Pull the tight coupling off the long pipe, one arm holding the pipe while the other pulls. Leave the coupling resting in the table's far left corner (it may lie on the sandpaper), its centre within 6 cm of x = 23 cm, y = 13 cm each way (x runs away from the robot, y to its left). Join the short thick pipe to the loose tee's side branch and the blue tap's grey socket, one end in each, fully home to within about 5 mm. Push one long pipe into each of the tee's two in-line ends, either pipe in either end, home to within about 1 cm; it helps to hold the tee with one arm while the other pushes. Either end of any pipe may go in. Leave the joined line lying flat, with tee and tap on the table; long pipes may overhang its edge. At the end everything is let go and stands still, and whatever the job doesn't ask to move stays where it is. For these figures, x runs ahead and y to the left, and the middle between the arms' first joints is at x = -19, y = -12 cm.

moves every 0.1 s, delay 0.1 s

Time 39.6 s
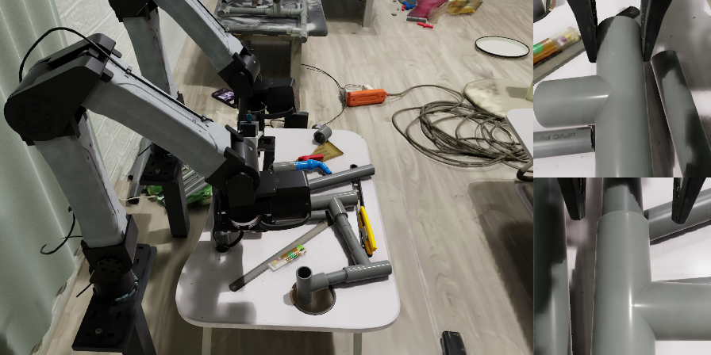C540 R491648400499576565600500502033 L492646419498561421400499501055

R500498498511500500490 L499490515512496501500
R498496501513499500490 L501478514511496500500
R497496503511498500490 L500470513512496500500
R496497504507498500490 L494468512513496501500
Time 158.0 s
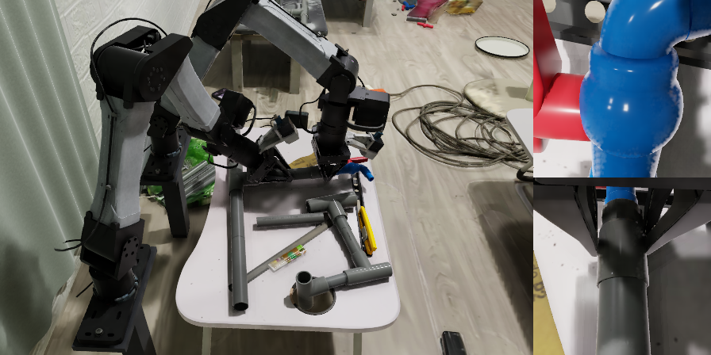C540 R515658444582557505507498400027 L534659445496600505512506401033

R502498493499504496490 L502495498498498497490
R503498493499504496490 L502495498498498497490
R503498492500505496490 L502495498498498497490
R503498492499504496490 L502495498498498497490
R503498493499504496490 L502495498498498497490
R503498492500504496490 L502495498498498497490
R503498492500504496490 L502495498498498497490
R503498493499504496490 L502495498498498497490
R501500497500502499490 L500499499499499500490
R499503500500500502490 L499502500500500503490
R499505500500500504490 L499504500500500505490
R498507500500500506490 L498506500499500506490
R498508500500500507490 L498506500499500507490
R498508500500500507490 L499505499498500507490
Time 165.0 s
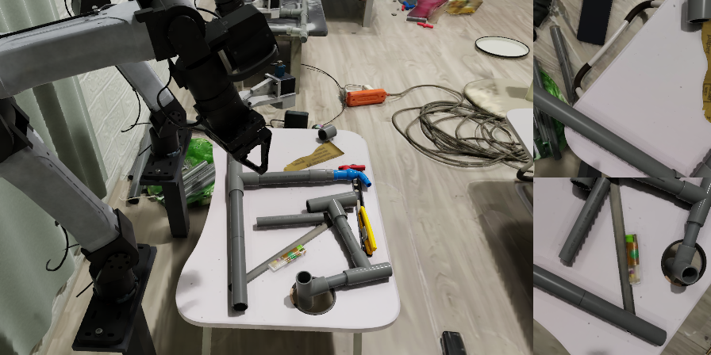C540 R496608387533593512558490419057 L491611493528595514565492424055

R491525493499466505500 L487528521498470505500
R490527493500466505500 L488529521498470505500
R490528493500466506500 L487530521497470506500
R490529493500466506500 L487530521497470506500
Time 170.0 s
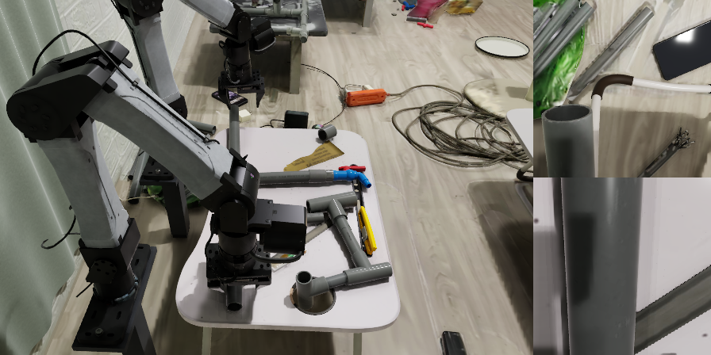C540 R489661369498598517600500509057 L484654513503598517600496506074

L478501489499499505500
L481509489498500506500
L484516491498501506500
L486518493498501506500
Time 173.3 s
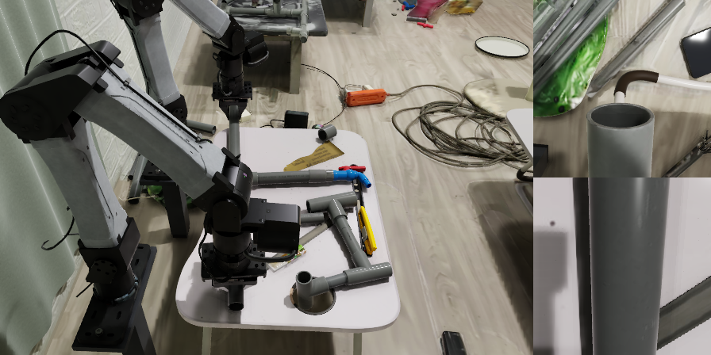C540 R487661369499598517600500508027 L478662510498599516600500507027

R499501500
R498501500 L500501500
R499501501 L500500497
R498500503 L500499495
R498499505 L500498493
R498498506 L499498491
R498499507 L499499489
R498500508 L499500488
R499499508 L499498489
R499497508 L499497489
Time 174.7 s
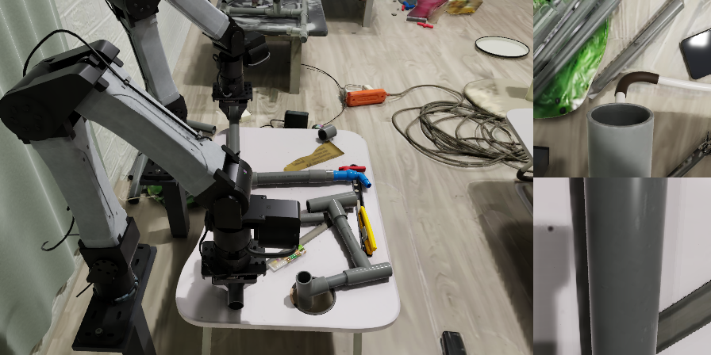C540 R487661370499599515600500507027 L478661508498598519600501507027

R499500508 L499501489496499499490
R499501508 L499503489496499499490
R499501505 L499503492496499499490
R499501503 L499503494496499499490
R499501503 L499503494496500499490
R499501503 L499503494496500499490
R499501504 L500503493496500499490
R499501504 L500503493496500500490
R499501504 L500503493496500500490
R499501504 L500503493496500499490
R499501504 L500502494496500500490
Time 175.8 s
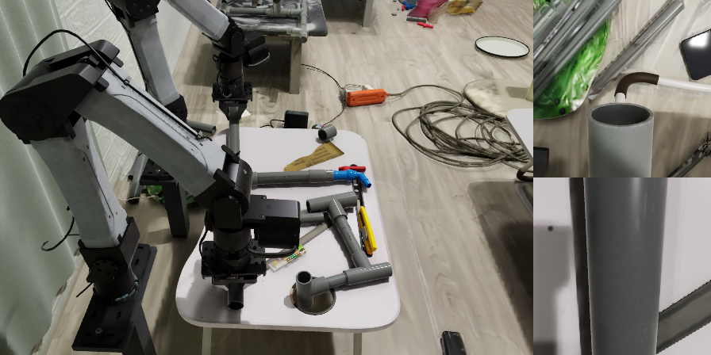C540 R487661370499599515600500507027 L478661508498598520600501507027

R499501504 L500502494497500500490
R499501504 L500502494
R499501504 L500501495
R499501504 L499501496
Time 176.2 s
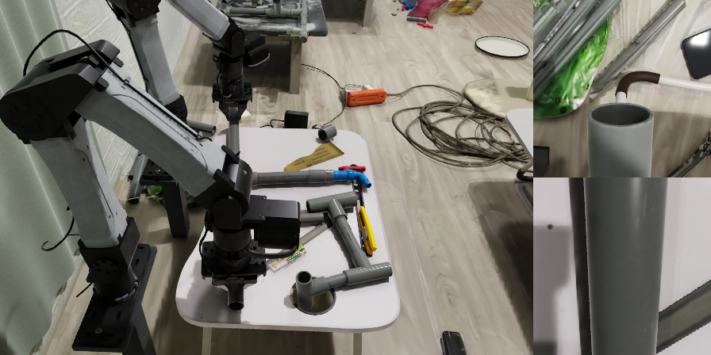C540 R487661370499599515600500507027 L478661508498598519600501507027

R499501504 L499501496
R499501504 L499501496
R499501503 L500501496
R499501503 L499501496
R499501503 L499501496
R499500503 L499501496
R499501503 L500501496
R499501503 L500500496
R499501503 L500500496
R499500504502499500530 L499500497498500500530
R499500503502499500530 L499500497498500500530
R499500503501499500525 L499500498499500500525
R503497497 L503497513507499500500
R504497494496500498500 L505496519510499499500
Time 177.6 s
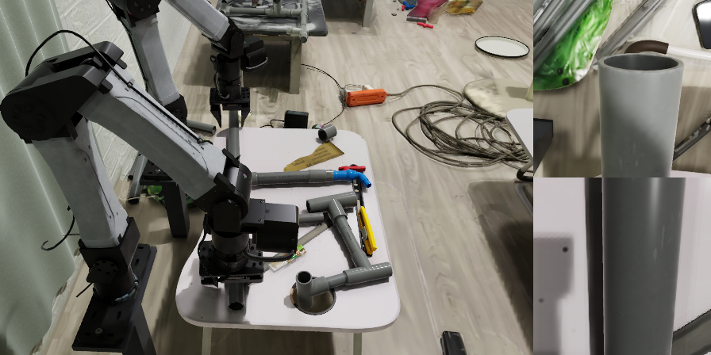C540 R486662372497598520600502508055 L477663502498600507600502507055

R504497494496500499500 L505495519510499499500
R504489494496500499500 L504488518510500499500
R504481494496500499500 L503481514508500500500
R503469495497501499500 L503468511506500499500
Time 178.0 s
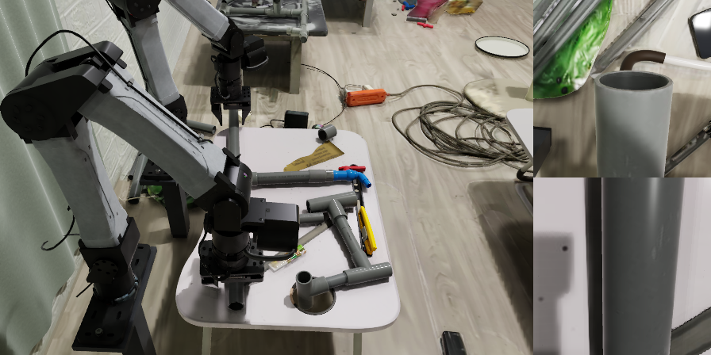C540 R486662372497598520600501509055 L477662504498599512600501507055

R501462496 L503458509505500499500
R497448496 L501445505503500500500
R493439497498501503500 L496436501
R491437499499504503500 L495436497501503503500
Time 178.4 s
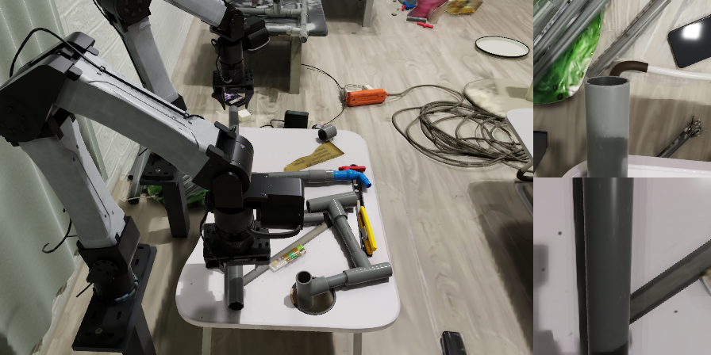C540 R490649371502598519600497509055 L480649508501599516600497507055

R488441502500507504500 L493440492500506503500
R486455507501513505500 L493455486500512504500
R488464512503519505500 L495465483501518503500
R491471515504525503500 L498472482502523502500
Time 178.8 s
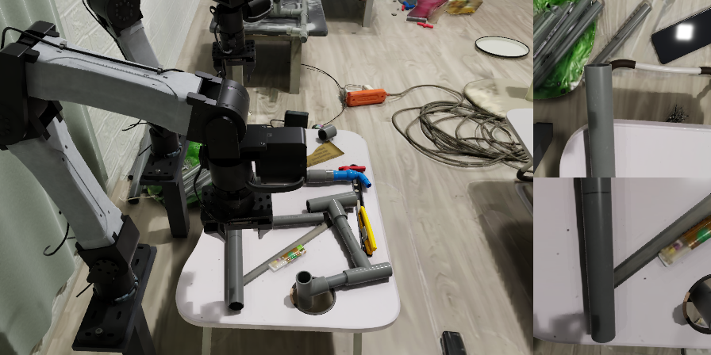C540 R491631373505598519600494503055 L481632507503598518600496502055

R496472517506528501500 L502473484504526500500
R501472518506530498500 L506472486505528498500
R504471519507531497500 L509472486505528497500
R505471519507532497500 L510472486505529496500
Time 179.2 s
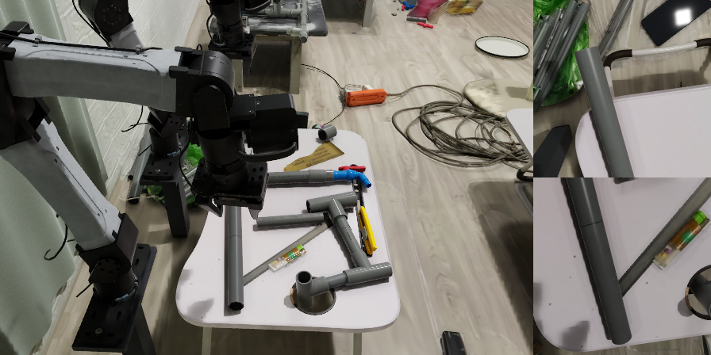C540 R490623378510597520598494481055 L483625502507598519597497478055

R506471518507533496500 L511472486504529496500
R507471518507533496500 L510472486504529495500
R508471516507534496500 L511472485504529495500
R510471514506534495500 L511472484505529495500
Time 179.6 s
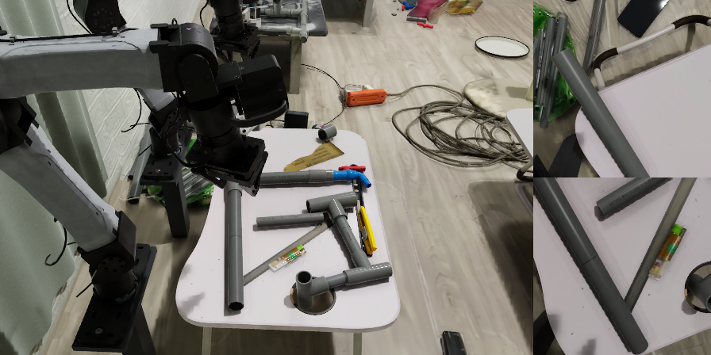C540 R490616385517596523590494456055 L485618497515597519588495453055

R511471513505534495500 L512472484505530495500
R512470512505535494500 L512472484505530495500
R513469511505535493500 L512472485505529494500
R513470510505536493500 L512471484505529494500
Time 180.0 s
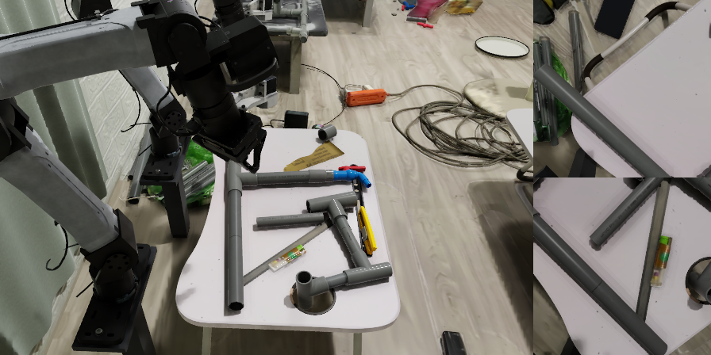C540 R491608391526594521575494434055 L489611493523596518572495431055

R514470510505536493500 L511471483505530494500
R515471510505536494500 L512471483505530494500
R516472510505536494500 L512472483505530494500
R515472509505536493500 L512473483504530494500
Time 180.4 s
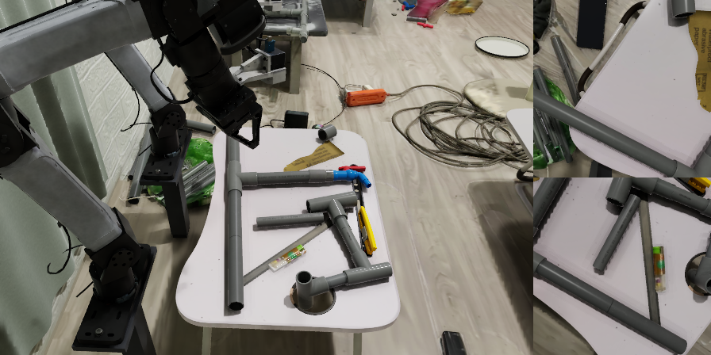C540 R493600398535592517554495416055 L492604489531594514551496414055

R514471508505536493500 L512473483504530494500
R514470507505536492500 L513474482504530495500
R515471507505537492500 L513474481504531495500
R512480501503528493500 L510481486503523496500
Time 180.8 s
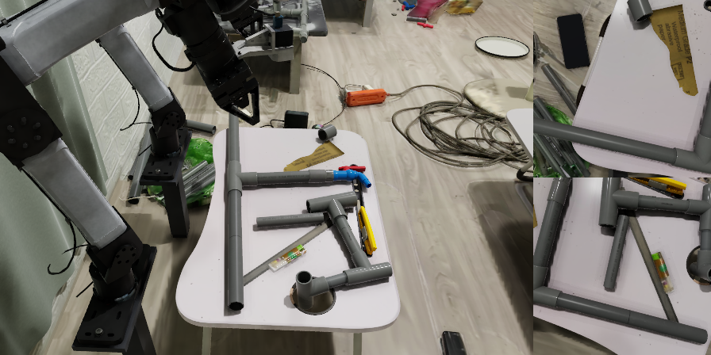C540 R495592404542590511529498404055 L495596484538592509526498404055

R510487495502520494500 L506489491502515497500
R508493490500514495500 L503494494501509497500
R508492493500509495500 L504494496500506497500
R509492495500507494500 L504494497500505497500
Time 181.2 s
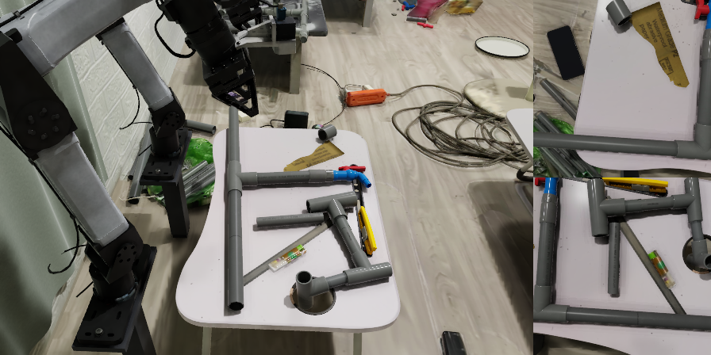C540 R495590405544590505513499401055 L496594482539592505513500401055

R509491497500505494500 L504494497500504497500
R508493498500504495500 L504495498500503497500
R507495500501502496500 L503496499
R505497501 L503497500
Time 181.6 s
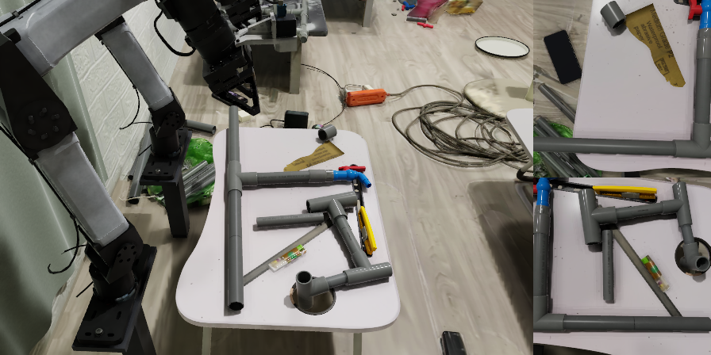C540 R497589403547588502509498400055 L497593481541591503510499400055

R503499502 L502497501
R502500501 L502498501
L502499501
hold
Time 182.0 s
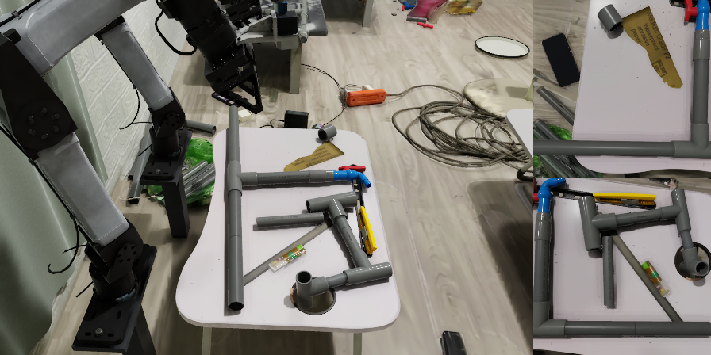C540 R498588403549587503508498400055 L497593481542591503509499400055

hold
hold
R499501500
R498501500
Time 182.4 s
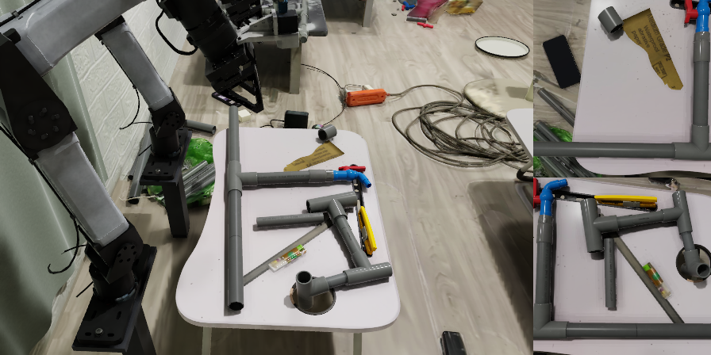C540 R498588404550587503508499400055 L497592481542591503509499400055

R499501500
R499501499
R499501499
R498501500
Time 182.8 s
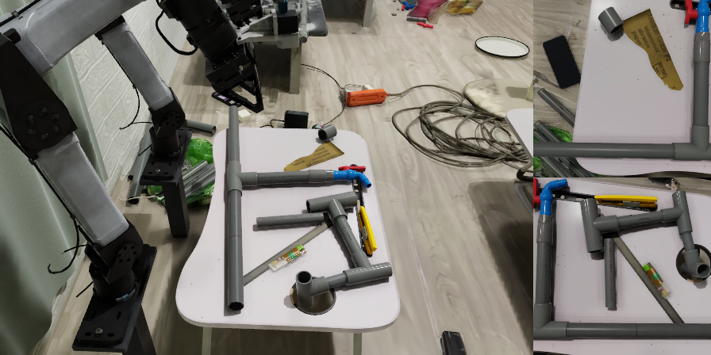C540 R498588404550587503508499400055 L498592481542591503509499400055

R498501500
R498501500
hold
hold
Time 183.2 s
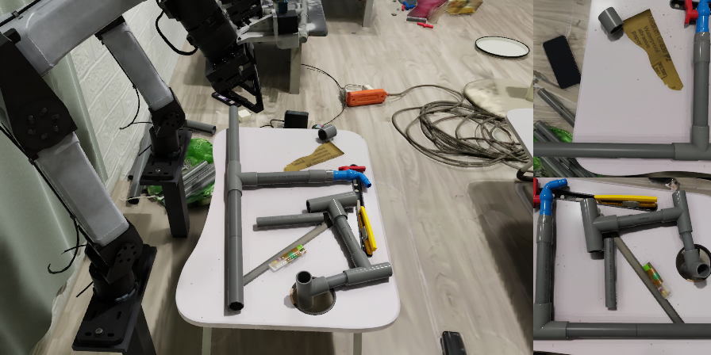C540 R498588404550587503508499400055 L498592481542591503509499400055

hold
hold
hold
hold
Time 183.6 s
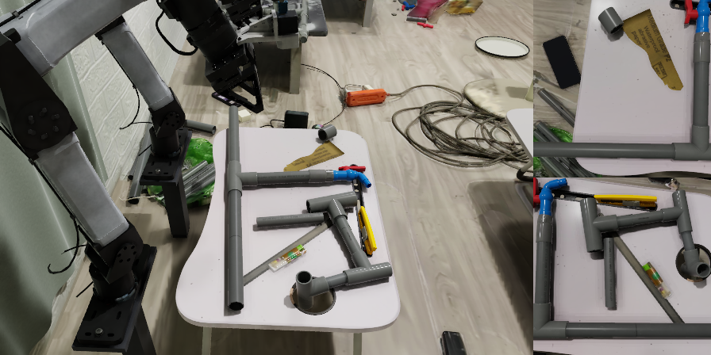C540 R498588404549587503508499400055 L498592481542591503509499400055

done
